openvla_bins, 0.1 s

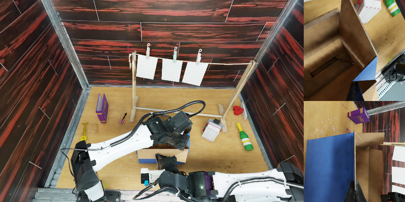R 27 236 679, -46 -34 82, -2 -92 -40, 3. L 132 181 716, 46 36 81, 78 27 -56, 0. Camera 893, 0 -63 -78

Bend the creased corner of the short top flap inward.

128 128 128 128 128 128 0 128 127 127 127 128 128 1
